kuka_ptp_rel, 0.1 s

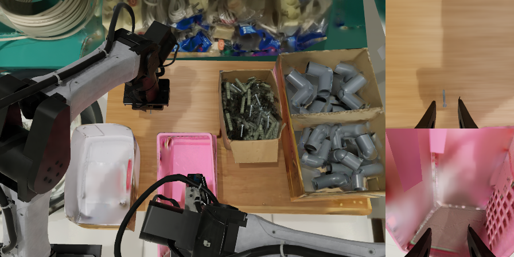R joints 77 97 64 -49 -3 73, 66 10 73, -2 15 -99, 7 -99 -15, 42. L joints -27 128 97 -58 1 -27, 377 115 19, 0 -1 -100, 0 -100 1, 26. Camera 59 4 729, 35 1 -94, 2 -100 0

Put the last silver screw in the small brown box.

L: PTP_REL {A1 0.06, A2 -0.08, A3 -0.11, A4 0.14, A5 0.19, A6 0.10}
L: GRIP(26.1)
